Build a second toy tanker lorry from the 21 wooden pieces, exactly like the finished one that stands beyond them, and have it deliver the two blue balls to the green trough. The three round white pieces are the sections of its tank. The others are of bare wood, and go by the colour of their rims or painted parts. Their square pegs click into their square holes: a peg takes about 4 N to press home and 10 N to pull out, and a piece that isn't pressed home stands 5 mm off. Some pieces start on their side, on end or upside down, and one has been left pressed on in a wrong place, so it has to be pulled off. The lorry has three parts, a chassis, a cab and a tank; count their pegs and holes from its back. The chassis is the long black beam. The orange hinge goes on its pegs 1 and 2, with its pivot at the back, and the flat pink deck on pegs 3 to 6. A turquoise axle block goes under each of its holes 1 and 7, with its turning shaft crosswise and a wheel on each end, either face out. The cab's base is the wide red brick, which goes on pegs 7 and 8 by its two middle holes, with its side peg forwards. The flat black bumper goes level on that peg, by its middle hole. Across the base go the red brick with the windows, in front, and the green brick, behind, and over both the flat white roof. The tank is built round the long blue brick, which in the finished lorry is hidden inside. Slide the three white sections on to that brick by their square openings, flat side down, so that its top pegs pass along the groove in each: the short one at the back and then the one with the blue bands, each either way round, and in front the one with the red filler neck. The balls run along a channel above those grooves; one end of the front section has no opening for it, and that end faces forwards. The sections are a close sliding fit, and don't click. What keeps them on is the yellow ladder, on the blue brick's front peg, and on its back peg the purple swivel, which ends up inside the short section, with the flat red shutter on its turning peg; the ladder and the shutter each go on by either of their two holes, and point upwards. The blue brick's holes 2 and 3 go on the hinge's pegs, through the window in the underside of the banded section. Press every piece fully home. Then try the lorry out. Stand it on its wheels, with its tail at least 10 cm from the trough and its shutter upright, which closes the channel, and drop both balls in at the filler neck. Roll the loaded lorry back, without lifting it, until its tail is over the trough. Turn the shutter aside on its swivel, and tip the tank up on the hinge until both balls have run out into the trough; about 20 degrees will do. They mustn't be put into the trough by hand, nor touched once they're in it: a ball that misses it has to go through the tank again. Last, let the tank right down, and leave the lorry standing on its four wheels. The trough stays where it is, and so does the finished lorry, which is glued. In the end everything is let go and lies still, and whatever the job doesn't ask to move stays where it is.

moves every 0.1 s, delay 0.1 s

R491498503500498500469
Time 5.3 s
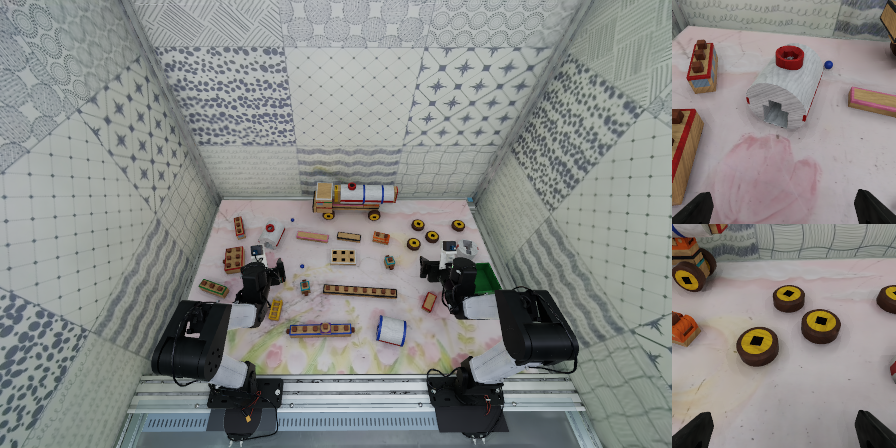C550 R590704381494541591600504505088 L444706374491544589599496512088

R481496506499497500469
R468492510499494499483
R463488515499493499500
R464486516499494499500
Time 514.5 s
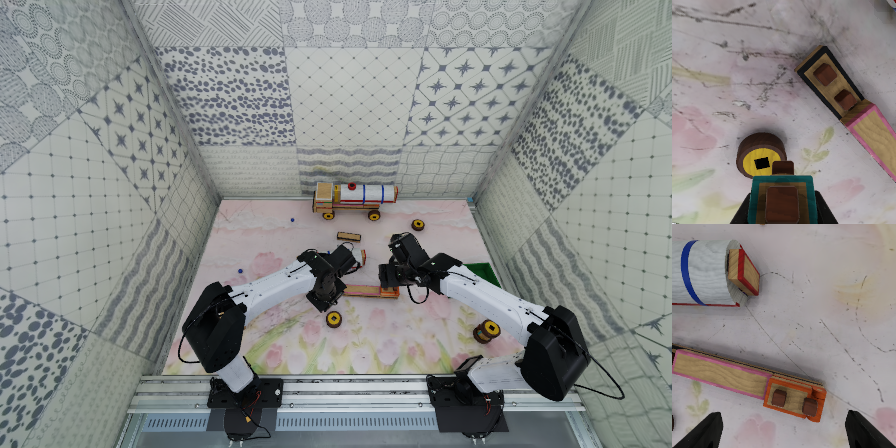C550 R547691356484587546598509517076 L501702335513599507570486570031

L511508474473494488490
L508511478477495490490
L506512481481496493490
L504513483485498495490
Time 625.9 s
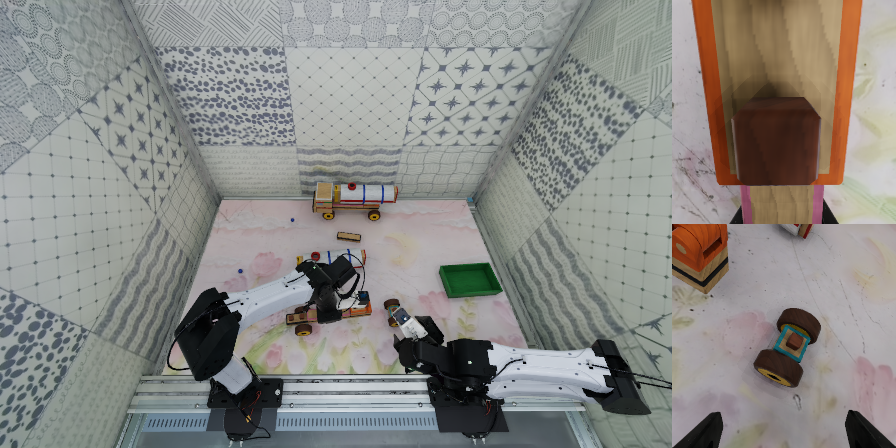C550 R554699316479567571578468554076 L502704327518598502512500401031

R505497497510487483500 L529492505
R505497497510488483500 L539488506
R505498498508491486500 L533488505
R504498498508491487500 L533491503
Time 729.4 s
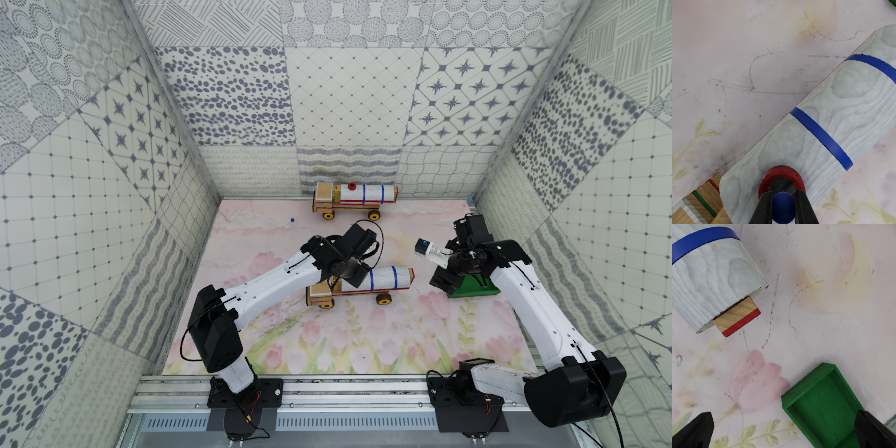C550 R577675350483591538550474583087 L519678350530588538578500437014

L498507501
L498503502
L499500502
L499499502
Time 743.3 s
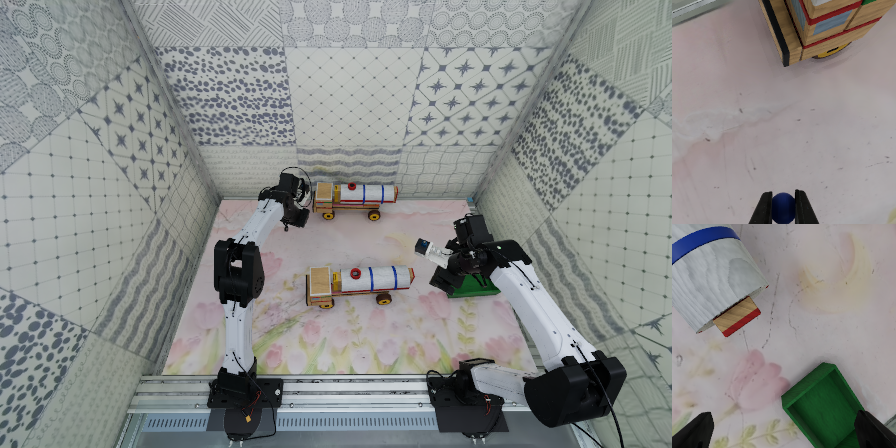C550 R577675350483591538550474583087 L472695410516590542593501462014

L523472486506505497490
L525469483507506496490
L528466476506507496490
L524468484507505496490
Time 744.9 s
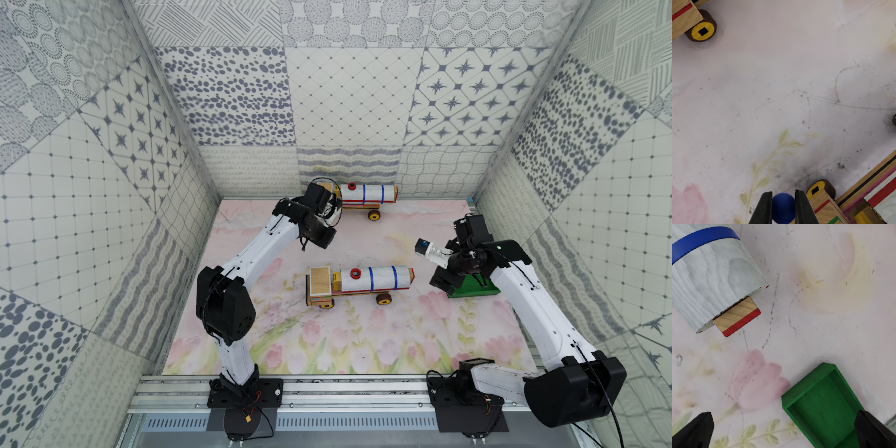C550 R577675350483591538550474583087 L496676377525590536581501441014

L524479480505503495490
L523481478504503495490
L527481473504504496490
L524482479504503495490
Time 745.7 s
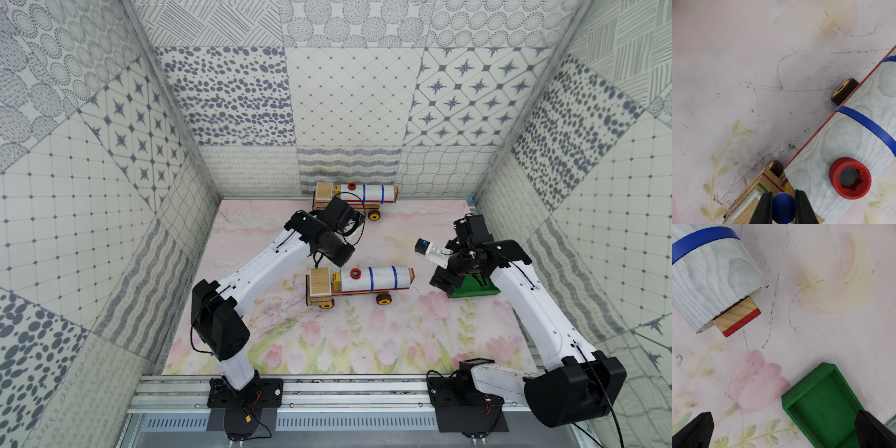C550 R577675350483591538550474583087 L510671358529590532572501431014

L520493487504503493490
L516498492504502494490
L516501494504502494490
L520498496506502492490
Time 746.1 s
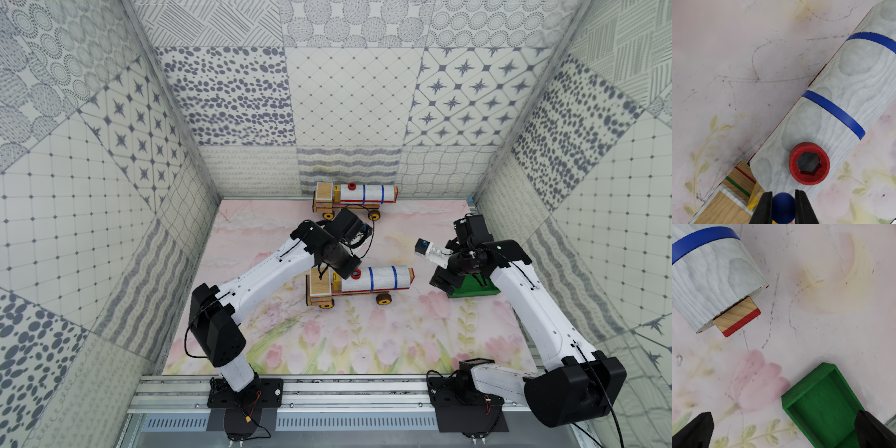C550 R577675350483591538550474583087 L513674351530591528568501427014

L519493501506502491490
L517491504507500491490
L516490508507500491490
L515493507506500491490
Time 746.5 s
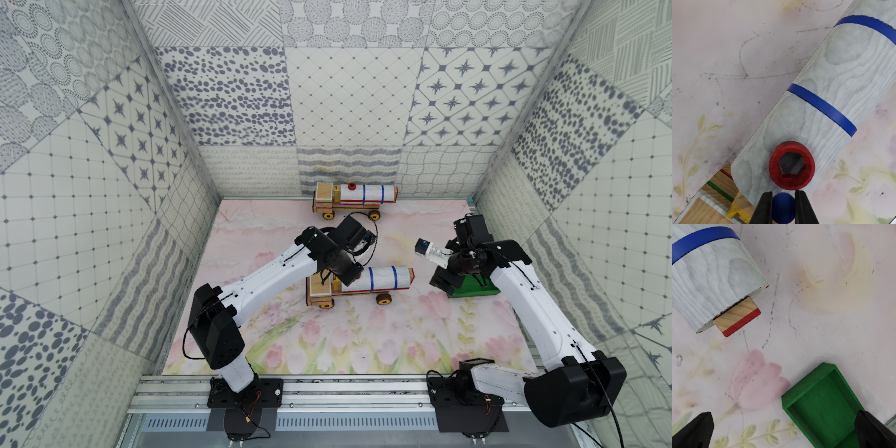C550 R577675350483591538550474583087 L515677349530591527566501425014

L514494507506500491490
L515494506506500491490
L515492506506500491490
L515490507506500491490
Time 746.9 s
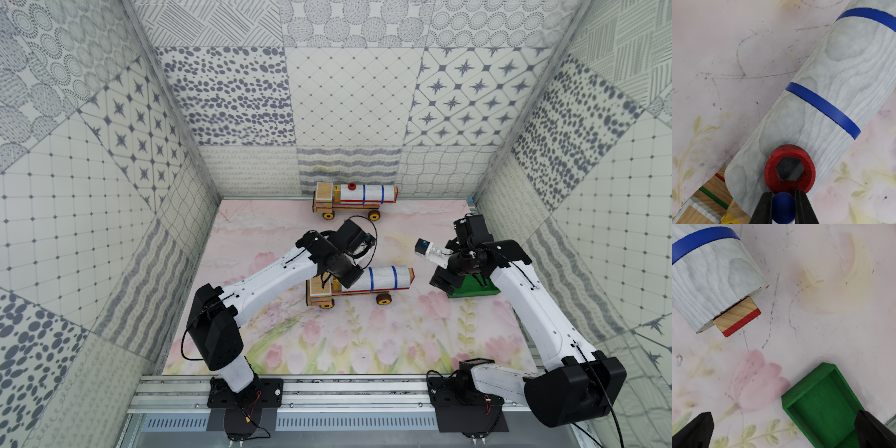C550 R577675350483591538550474583087 L515680348531591528566501425014

L515490507505500492490
L514490506505500492490
L514490506505500493490
L514490506505500493490
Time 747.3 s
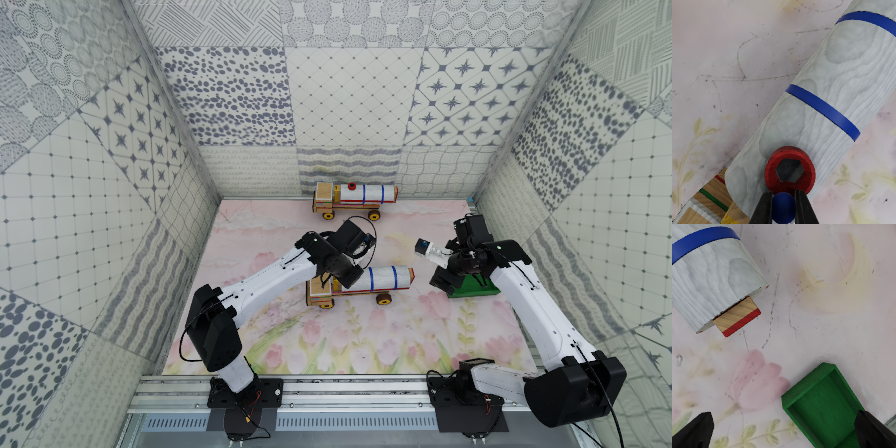C550 R577675350483591538550474583087 L515680349531591528566501425014

L514490506505500493490
L512491506504500493490
L508492506503500494490
L505493504502500496490
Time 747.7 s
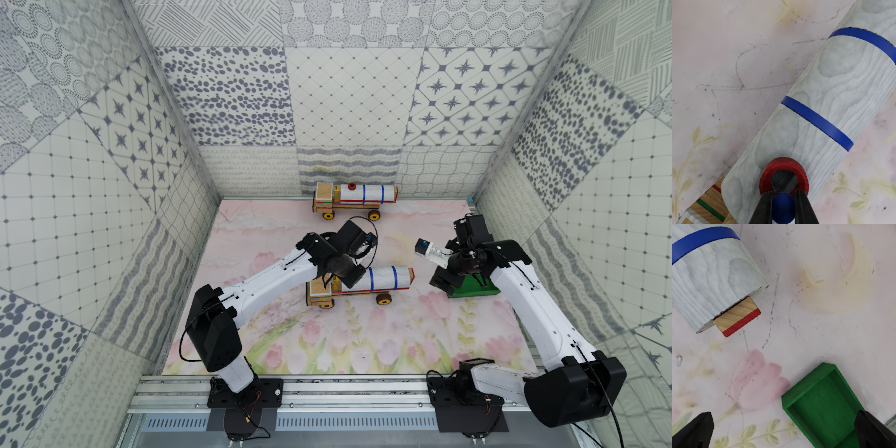C550 R577675350483591538550474583087 L518679349534589531565501424014

L503494502502500497490
L501496501
hold
hold
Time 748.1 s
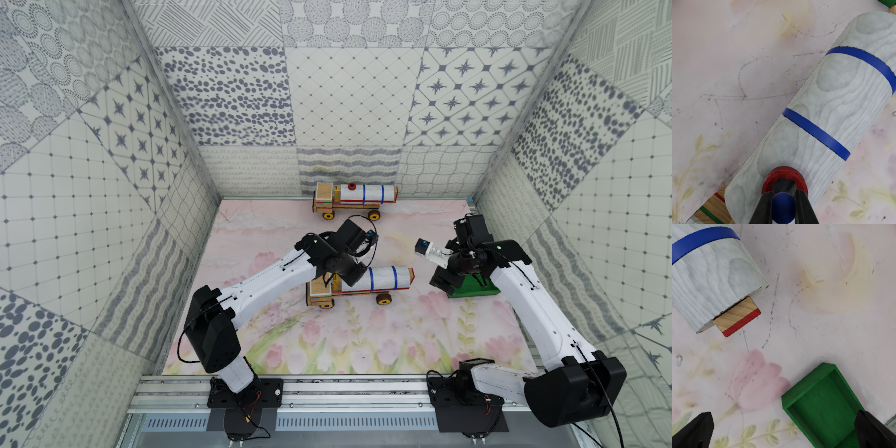C550 R577675350483591538550474583087 L519677351537587533566501425014

L499502499
L499502499
L499502499
hold
hold
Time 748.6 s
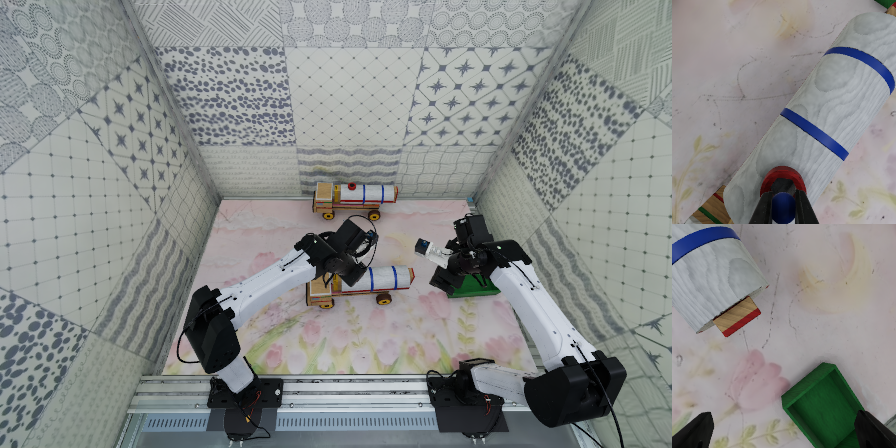C550 R577675350483591538550474583087 L519677350537587533566500424014

L499504500
L499507500
L500508500
L501503501
L502499502
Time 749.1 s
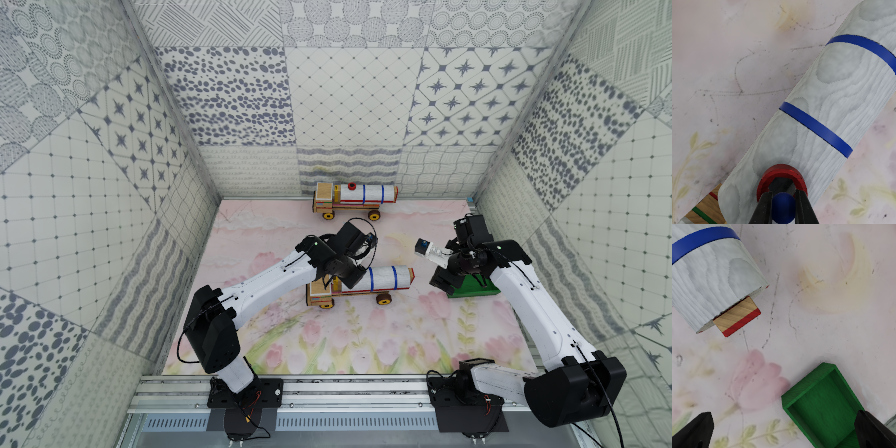C550 R577675350483591538550474583087 L518680350536588532565500424014

L502497502
L502498502
L501498501
L501498501
L501498501
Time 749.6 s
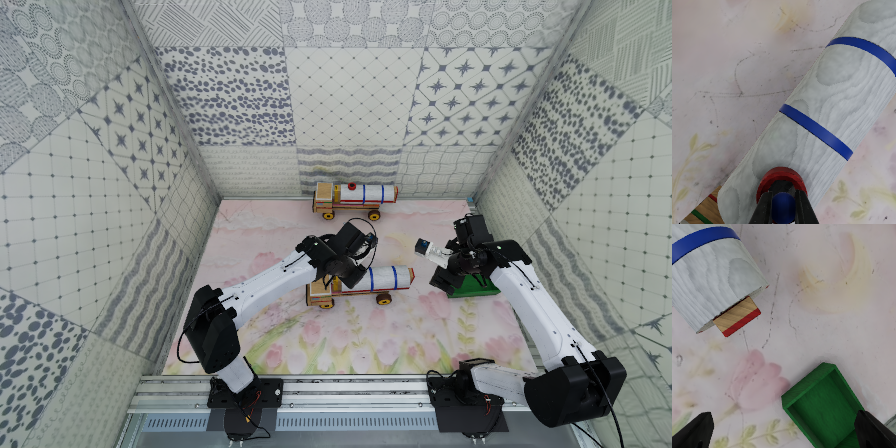C550 R577675350483591538550474583087 L519680350537587532565500424014

hold
L501499501501500500520
L500499500501500500520
L500499500500500500517
hold
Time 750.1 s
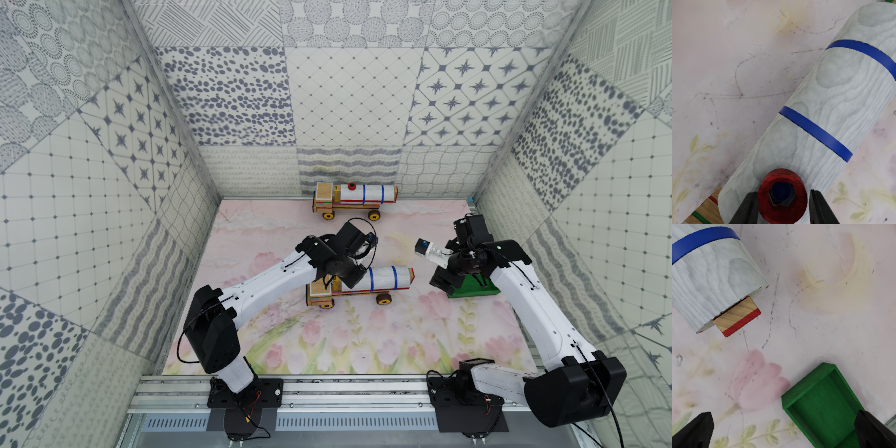C550 R577675350483591538550474583087 L519679350537587533565500424032

hold
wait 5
R490500500499498499500 L500492500502500498500
R481500500498497499500 L500483500503500496500
R468498500496494499500 L494472501503496496500
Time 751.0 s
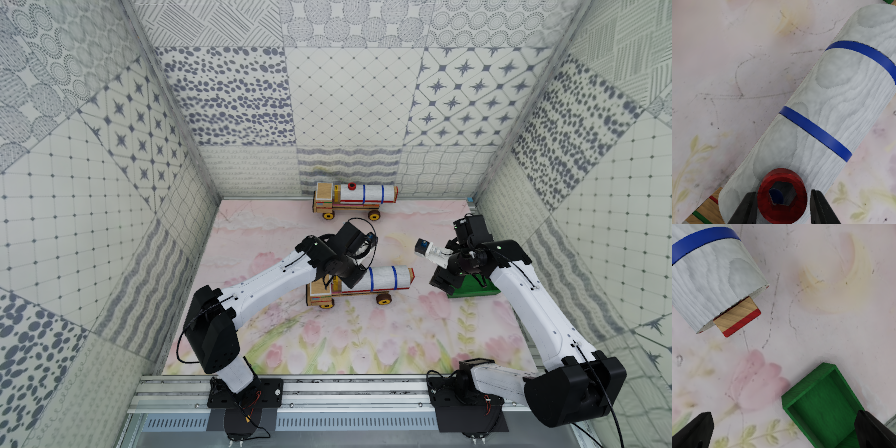C550 R576675350483591538549475583087 L519679350538587533566500424033

R461495502496493498500 L487464502503492497500
R469494503497495498500 L488468503502492498500
R472494502496495497500 L475479503500488500500
R472494501495495497500 L462491503498484502500
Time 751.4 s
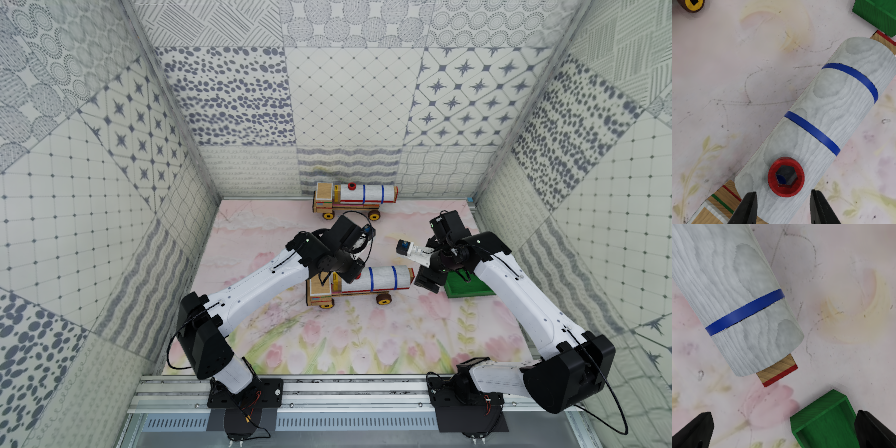C550 R564675350479592532539478589087 L517669350540584537568500427033

R472494501495494496500 L456497504497483503500
R469495499495493496500 L452503503497483503500
R471495498494493496500 L451510502496484503500
R470495499494492496500 L451515502495484504500
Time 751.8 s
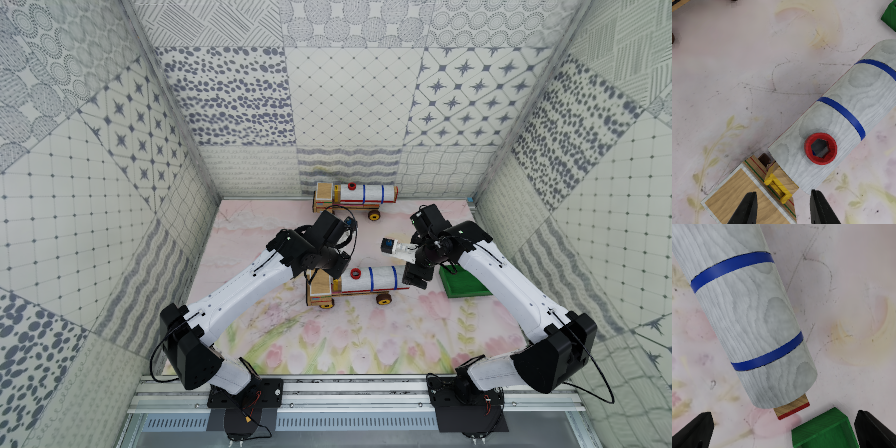C550 R553673351478594526531481593087 L505666351534584542579499438033

R470496499494491496500 L452515503496484503500
R470497497493490496500 L453515502496485503500
R470498496493490496500 L454515502497486503500
R470500495493489496500 L454514502497487502500
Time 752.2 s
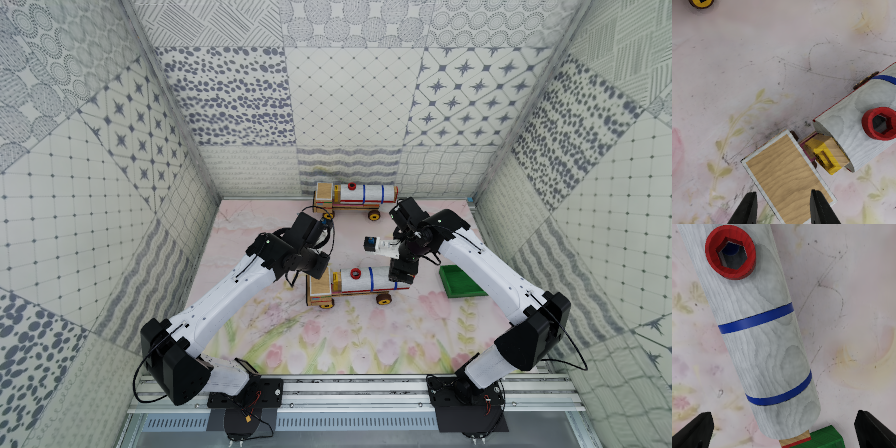C550 R541671352478596519520485597087 L488669352525586544588498453033

R471502494492488496500 L454514502497488502500
R472503493492487496500 L455514502497489502500
R482503493494490497500 L471511500498494502500
R484507492494490497500 L476510499498497502500
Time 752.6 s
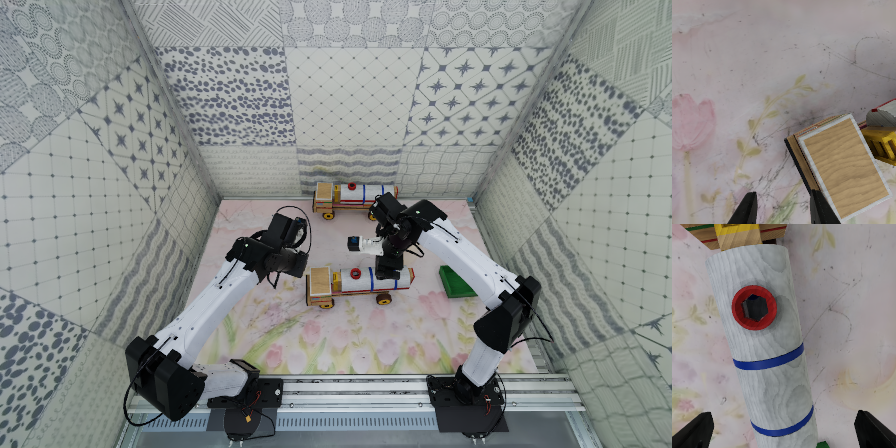C550 R533671352479597513510489599087 L475672353518587546594499466033

R485509492494491498500 L478510499497498501500
R482510495494490498500 L475510499497497501500
R483511495494490498500 L478509499498497501500
R485509495495491498500 L484509497498499501500
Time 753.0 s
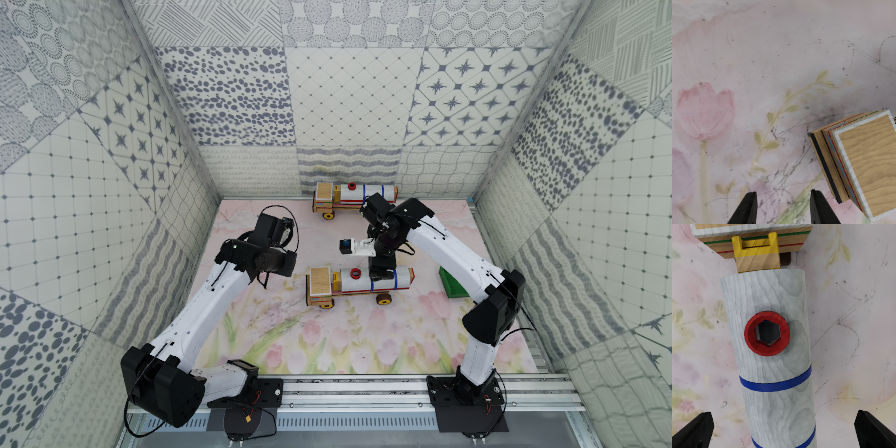C550 R529673352480598507503493600087 L467673354515587546596499471033

R489509494496493498500 L487508497
R492509494496494499500 L490507498498500501500
R494510494496495499500 L491507499
R494512495497495499500 L492507498497500501500
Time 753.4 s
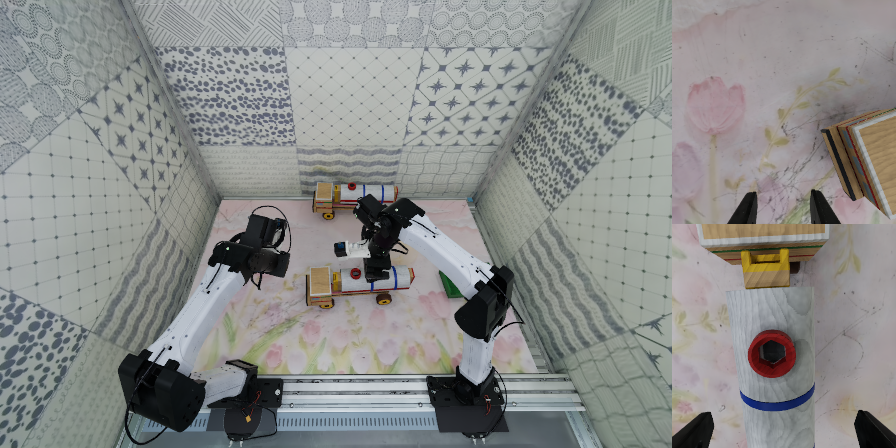C550 R526675351480598504498496600087 L463673354514587547596499473033

R494514495497495498500 L491507498
R493516495496495498500 L491507498
R494514495496496498500 L494507498
R495512496497497499500 L497506497
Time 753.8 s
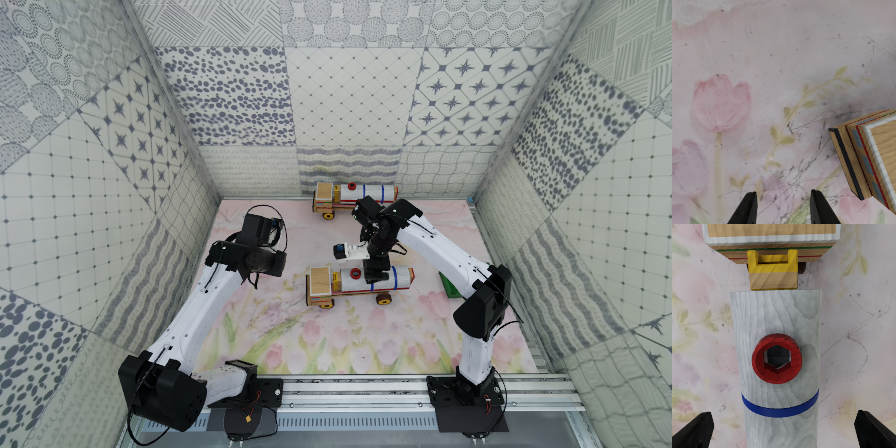C550 R526676351481598502496497600087 L460674354513588546597499474033

R496509496498497499500 L500506497
R496508496498497499500 L500506497
R496506496498497499500 L499506497
R497506495498498499500 L499506497
